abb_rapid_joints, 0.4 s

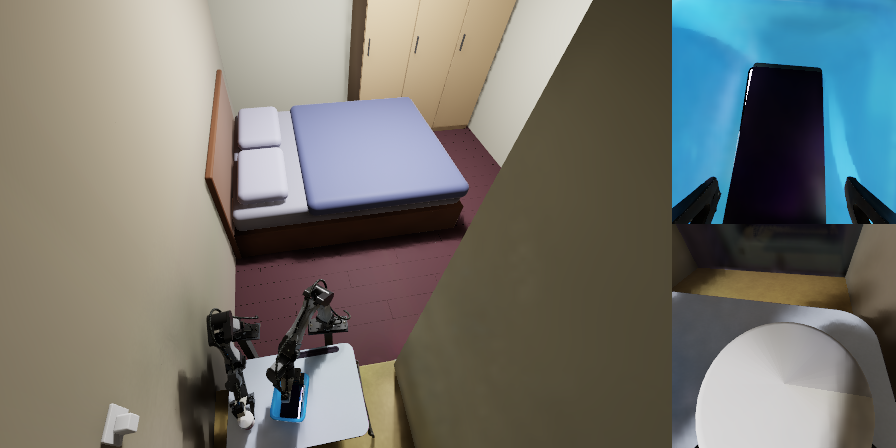R joints 9 109 26 55 -5 -2, 401 -148 30, 85 24 -47, 26 -96 -1, 53. L joints -37 93 65 -40 -13 -29, 314 43 102, 41 -2 -91, -9 -100 -2, 87. Camera 714 210 1604, -67 6 -74, 9 100 0
T_ROB_R: MoveAbsJ [9.4,108.7,26.0,54.7,-5.3,-2.4], vmax, fine, tool0;
T_ROB_R: g_MoveTo 53.1;
T_ROB_L: MoveAbsJ [-36.7,93.5,64.5,-40.4,-13.1,-29.0], vmax, fine, tool0;
T_ROB_L: g_MoveTo 86.9;

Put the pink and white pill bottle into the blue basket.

T_ROB_R: MoveAbsJ [9.5,97.4,28.5,36.8,-5.1,-2.5], vmax, fine, tool0;
T_ROB_R: g_MoveTo 43.1;
T_ROB_L: MoveAbsJ [-36.0,92.4,68.5,-48.4,-12.2,-27.7], vmax, fine, tool0;
T_ROB_L: g_MoveTo 85.9;
